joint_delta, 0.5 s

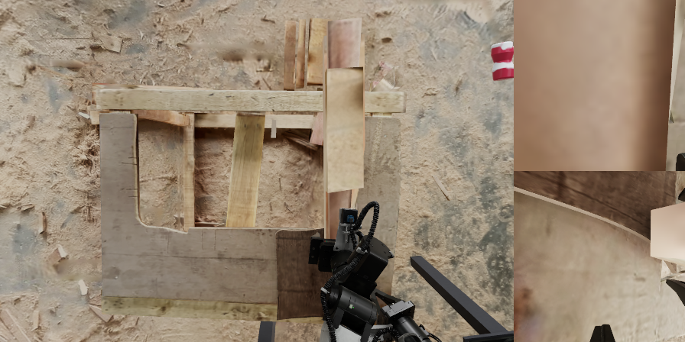R joints 62 90 55 -20 16 -36, 226 8 796, 51 35 -79, 85 -6 52, 0. L joints -38 114 86 -48 -7 -23, 355 64 768, 28 -6 -96, -23 -97 -1, 94. Camera 597 145 1645, -6 9 -99, -17 -98 -8

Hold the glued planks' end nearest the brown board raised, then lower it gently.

R511529534506519482500 L502503506484509508500
